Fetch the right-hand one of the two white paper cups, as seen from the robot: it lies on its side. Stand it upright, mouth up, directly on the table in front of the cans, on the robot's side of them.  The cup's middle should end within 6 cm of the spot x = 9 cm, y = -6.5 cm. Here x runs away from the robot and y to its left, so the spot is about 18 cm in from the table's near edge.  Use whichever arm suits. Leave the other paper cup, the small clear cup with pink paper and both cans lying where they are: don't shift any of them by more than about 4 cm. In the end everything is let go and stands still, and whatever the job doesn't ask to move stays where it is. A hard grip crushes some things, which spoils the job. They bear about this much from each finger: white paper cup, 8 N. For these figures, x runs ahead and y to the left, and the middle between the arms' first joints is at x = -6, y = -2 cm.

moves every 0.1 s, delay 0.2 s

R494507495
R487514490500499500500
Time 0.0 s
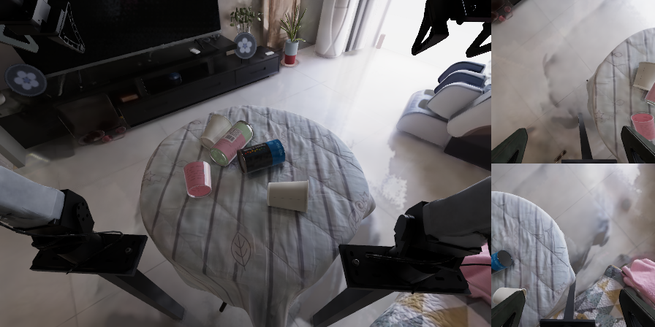C548 R586544353501590544600503492092 L409542365503587549600501493092

R479519484502495500500
R475518479504492499500
R475517478505491499500
R474519479505487500500
R473521479505482500500
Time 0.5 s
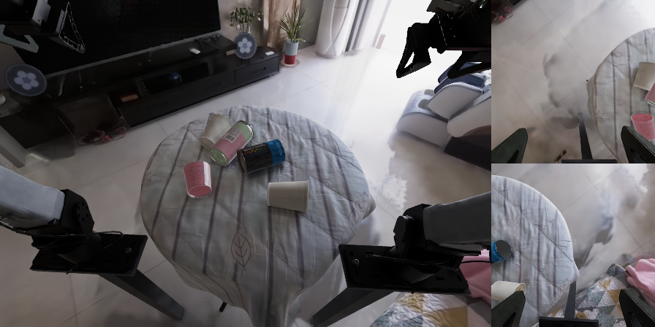C548 R580553348498590543600503499092 L409542365503587549600501493092

R479514485504485500500
R478512486505482501500
R475515486507478502500
R471520481506474502500
R469519480507472502500
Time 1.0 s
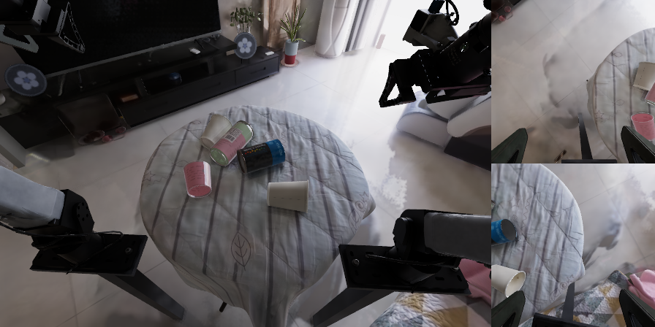C548 R571563339490589545598502518092 L409542365503587549600501493092

R469517481507471503500
R470518482507471503500
R470517483507470504500
R470517483507470504500
R471516484508470505500
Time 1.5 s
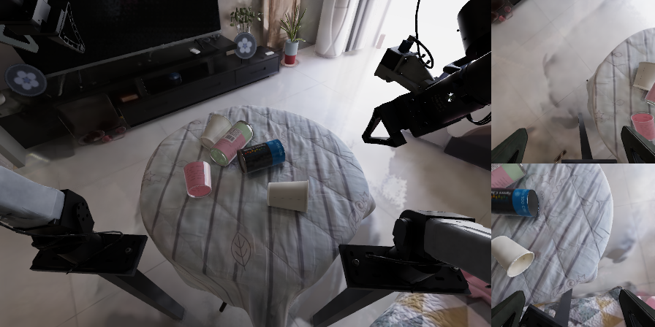C548 R563572332475586544589502546092 L409542365503587549600501493092

R471515484508470505500
R472514485507469506500
R473514486507469506500
R474514488508469507500
R475514488508470507500
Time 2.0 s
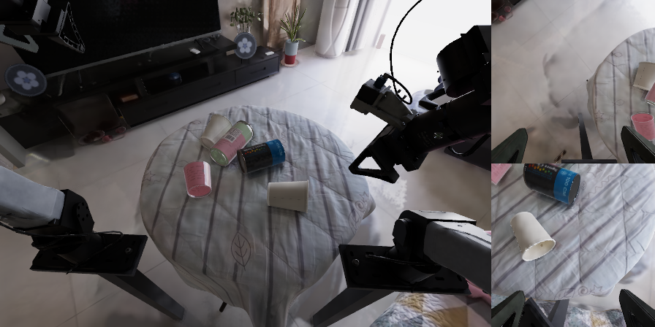C548 R554581325458583536568503573092 L409542365503587549600501493092

R475514489507470508500
R476514490506471508500
R481508493505478507500
R483507495505483506500
R485506498505487505500
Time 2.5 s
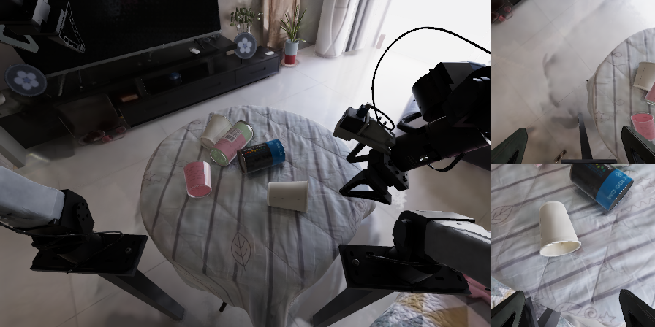C548 R547590321443579522540502592092 L409542365503587549600501493092

R486508497502490505500
R488507496501492505500
R489505497501494504500
R489504497501494504500
R489504497501494504500
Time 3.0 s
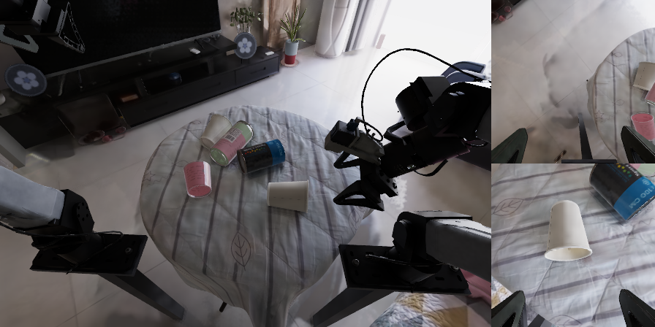C548 R544594320439577517527500596092 L409542365503587549600501493092

R490504497500495504500
R491503497500495504500
R493500498500497504500
R494498498500497504500
R494497498501498504500
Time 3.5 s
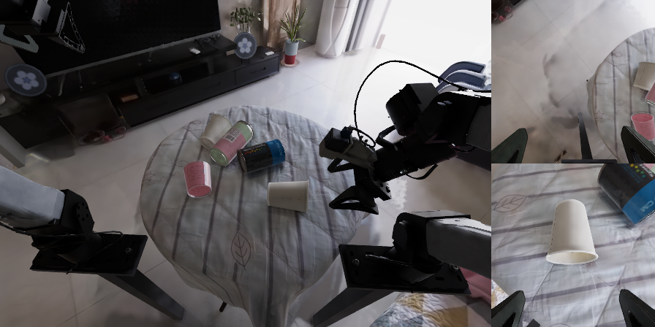C548 R542597320438577514522500598092 L409542365503587549600501493092

R494496499501498504500
R494496499501498504500
R494495499501498504500
R495496499501498503500
R497497500
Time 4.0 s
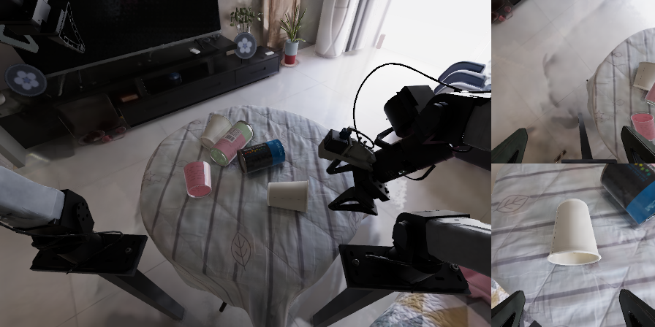C548 R542598319437576512521502598092 L409542365503587549600501493092

R498498500
hold
hold
hold
hold
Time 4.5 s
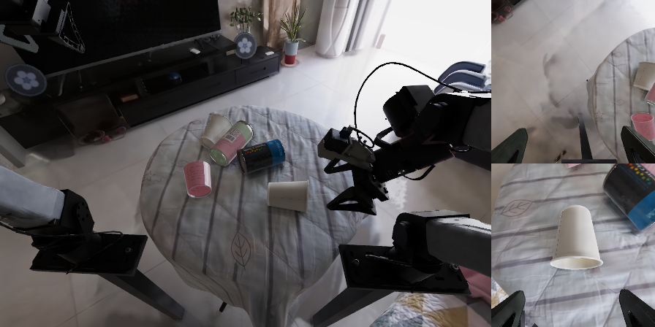C548 R540597319434575512519501598092 L409542365503587549600501493092

R493507504
R485514508500499500500
R482522504496501499500
R485525500493504498500
R491524498492505497500
R494521499492506497500
R495518500493506497500
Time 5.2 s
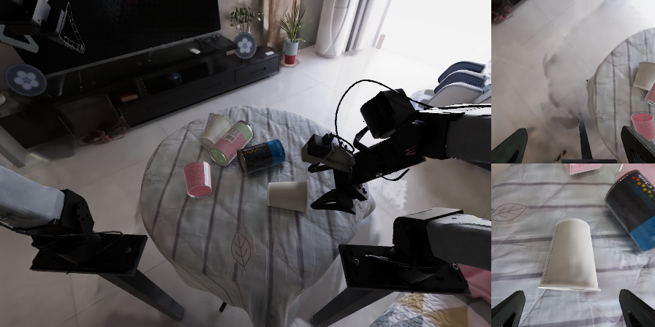C548 R533601322432572512513495599092 L409542365503587549600501493092

R496517499494505497500
R498514499495505497500
R499514500496505496495
R499513501496504497495
R500513501496504497500
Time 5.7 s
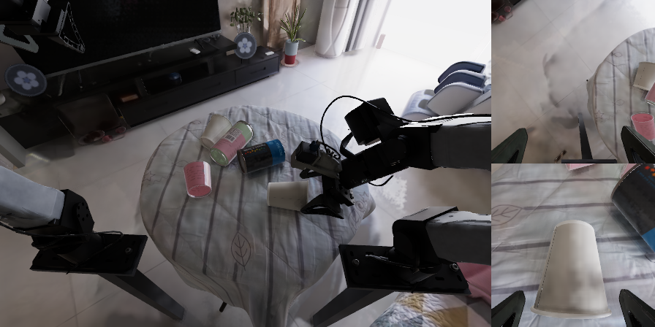C548 R529606322432573512515498599090 L409542365503587549600501493092

R500513500496504497500
R501510499497504497495
R503508499497504497495
R504507500497503497495
R504506501498503497495
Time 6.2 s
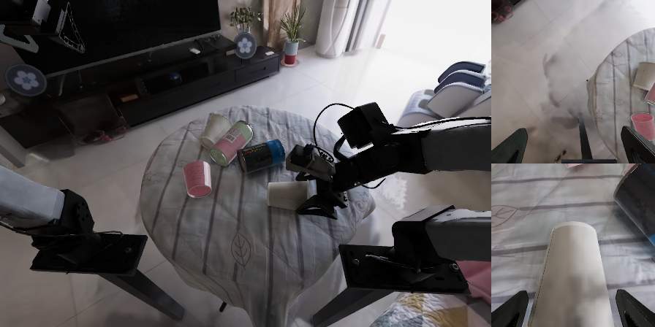C548 R527609322433573511516500599084 L409542365503587549600501493092

R504505501498503497495
R504505501499503497495
R503504501499502498495
R502503500499501498495
R501502500499501499495
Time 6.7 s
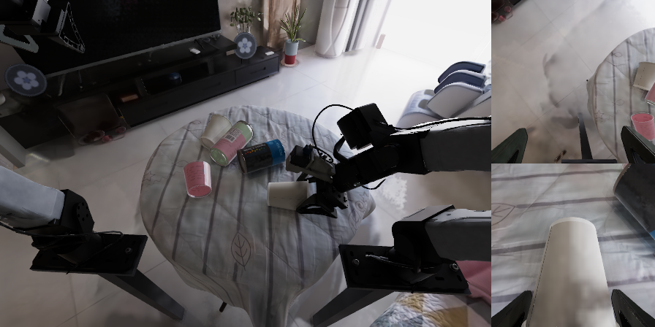C548 R528609323434574512518500598077 L409542365503587549600501493092

R501501500500500500495
R500500500500500500495
R500500500500500500495
R500500500500500500495
hold
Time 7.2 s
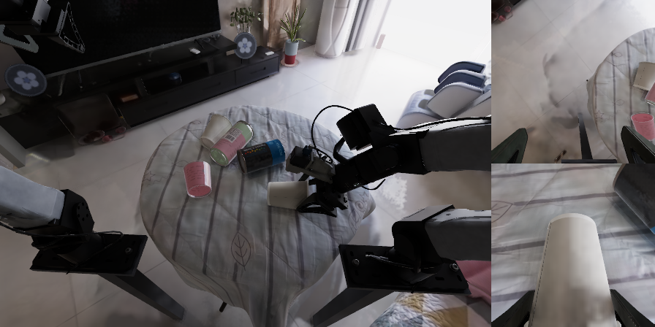C548 R528610323435575512519501598069 L409542365503587549600501493092

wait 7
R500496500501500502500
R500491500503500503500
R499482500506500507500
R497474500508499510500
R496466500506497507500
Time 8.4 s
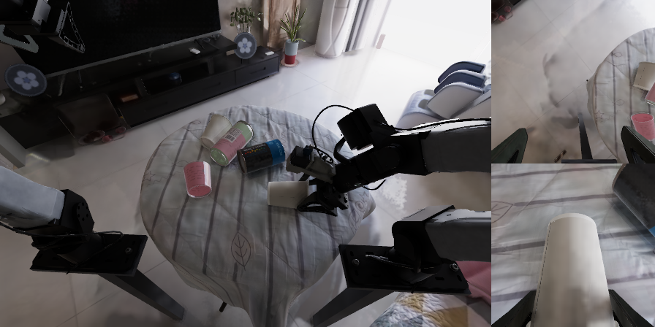C548 R528608323434574514519498598066 L409542365503587549600501493092

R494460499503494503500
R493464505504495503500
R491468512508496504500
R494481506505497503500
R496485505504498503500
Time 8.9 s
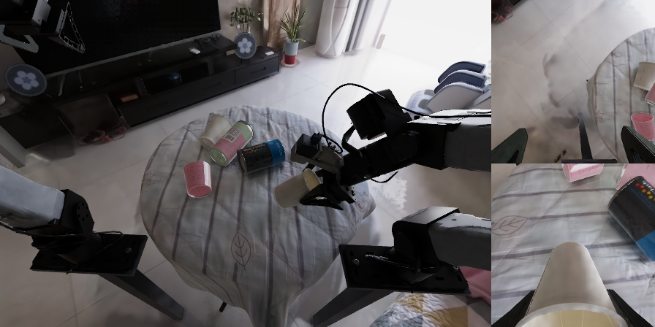C548 R528600322431571513517498599066 L409542365503587549600501493092

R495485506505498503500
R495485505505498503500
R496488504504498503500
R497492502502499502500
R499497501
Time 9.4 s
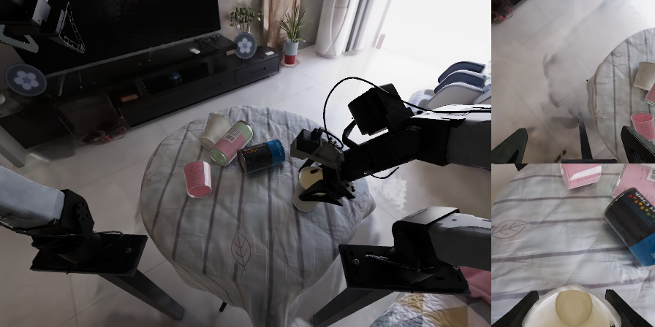C548 R527598323430570514516495599066 L409542365503587549600501493092

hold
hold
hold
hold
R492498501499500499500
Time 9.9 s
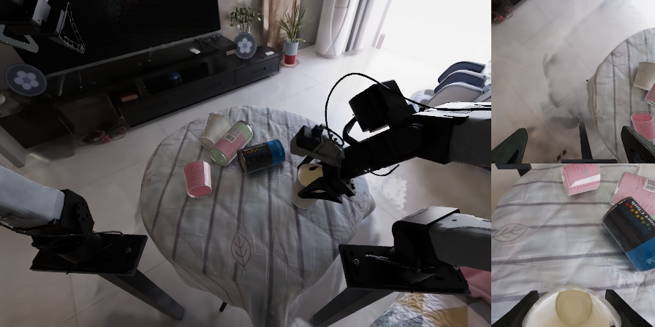C548 R527596323429569514515494599066 L409542365503587549600501493092

R483495501499499498500
R471495503497499496500
R465497505495500493500
R477501506495503493500
R477505508496504492500
R475507508497504492500
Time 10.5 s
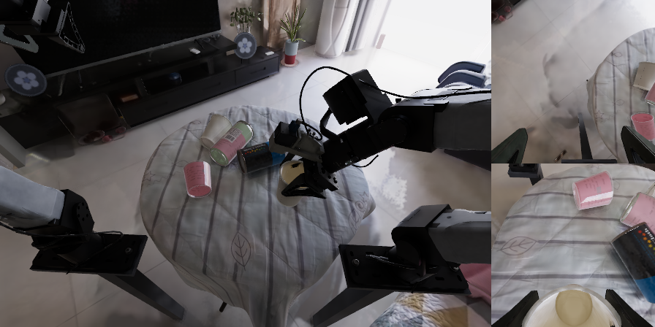C548 R515593322430571506506497600066 L409542365503587549600501493092

R477507507497503494500
R482511507498504495500
R484513506498504495500
R484514505498503495500
R487512505499503496500
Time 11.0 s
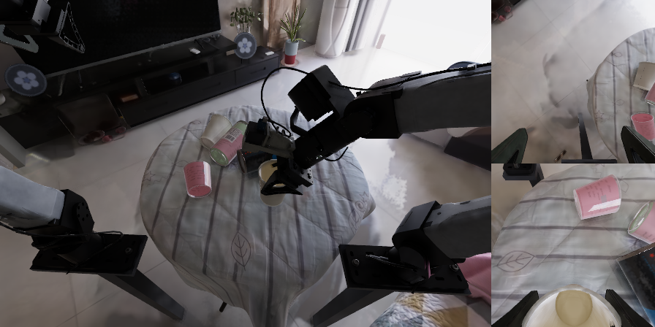C548 R506595323434575503505499600066 L409542365503587549600501493092

R490510505500503497500
R494510504500503498500
R496511504500503498500
R497512503500503498500
R498515501500502497500
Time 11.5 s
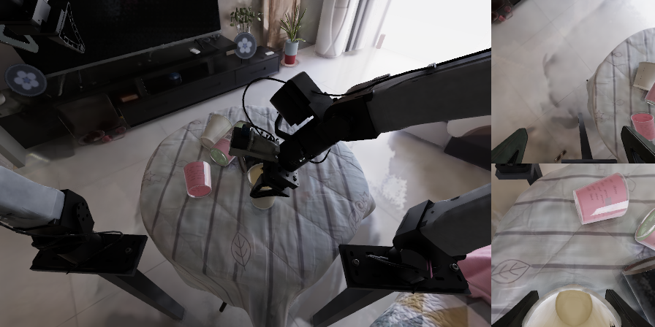C548 R501598324436577503505501600066 L409542365503587549600501493092

R500516501499502497500
R502515500499502497500
R504513499499503497500
R505512498499503497500
R505513498499503496500
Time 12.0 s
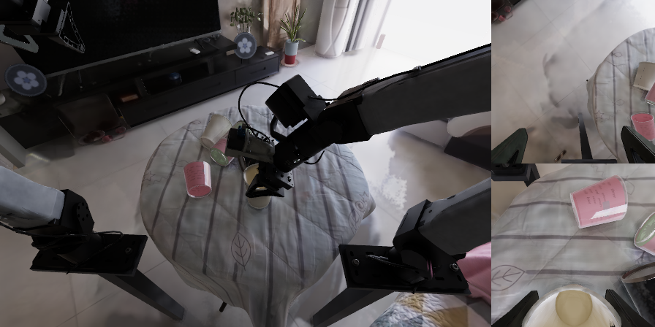C548 R499599325435576503505500600066 L409542365503587549600501493092

R506513497499502496500
R506513497499502496500
R506512497498502497500
R505510497498501497500
R503505499
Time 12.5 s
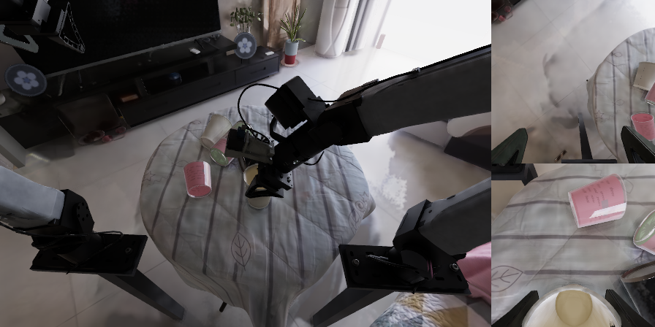C548 R500601325437577504506500600066 L409542365503587549600501493092

R501502500
hold
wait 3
R501500500500500500527
R500500500500500500527
R500500499500500500514
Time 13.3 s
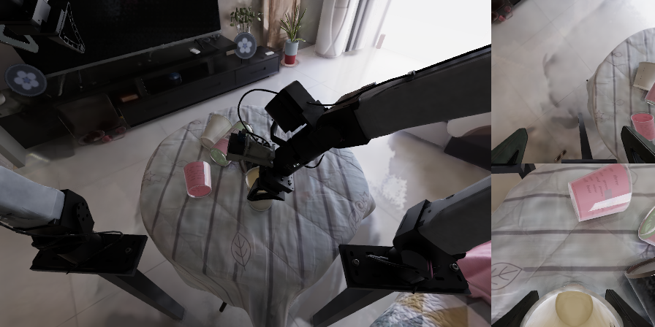C548 R500602325438578504507501600072 L409542365503587549600501493092

hold
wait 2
R502494499
R504489499
R506475501
R506460504503500504500
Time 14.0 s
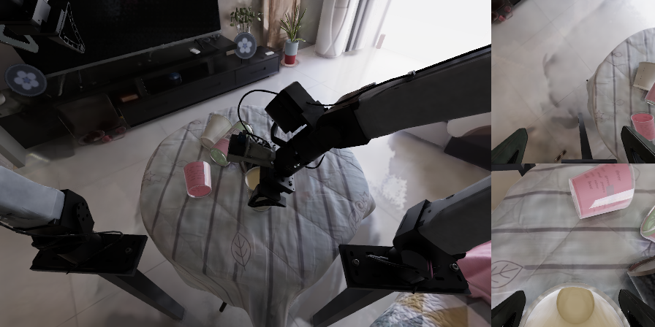C548 R502603324439579502507502600091 L409542365503587549600501493092

R503448509505499506500
R500441513507499508500
R501442511506499508500
R502444509506498508500
R499456508506498508500
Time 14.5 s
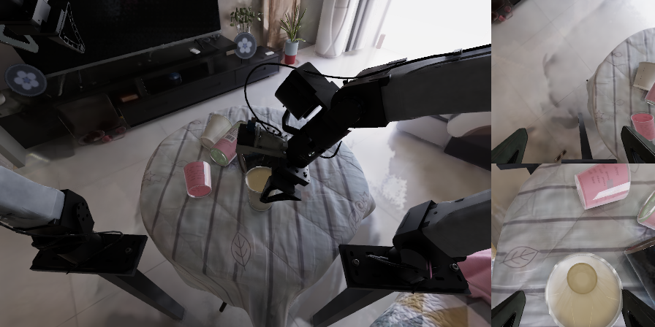C548 R508592322443582500508505600091 L409542365503587549600501493092

R495468508506498508500
R494479506504498506500
R495482505503499505500
R494481506503499505500
R494481506504499505500
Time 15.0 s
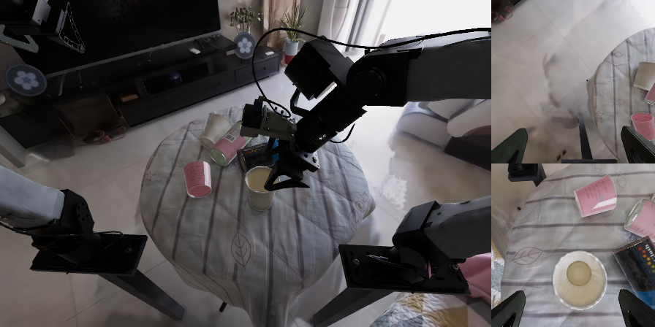C548 R509586323441581501507504600091 L409542365503587549600501493092

R495485505503499505500
R498491502502500503500
R499495501
R499496501
R499498501
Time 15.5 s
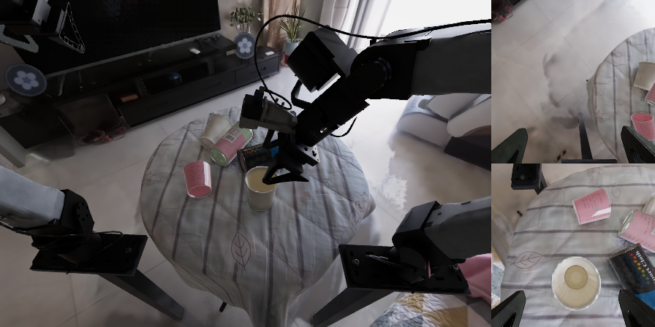C548 R508582324438579503507502600091 L409542365503587549600501493092

hold
hold
hold
hold
hold
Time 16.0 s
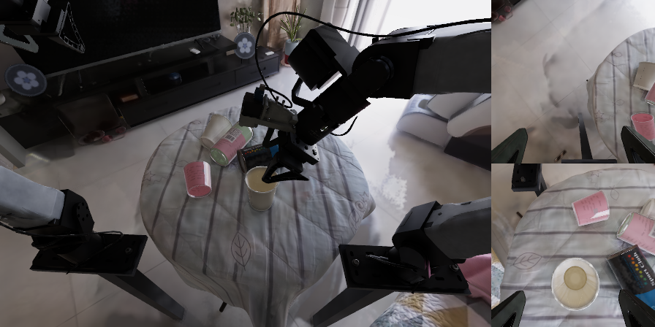C548 R508581324438578503507501600091 L409542365503587549600501493092

hold
hold
hold
hold
hold
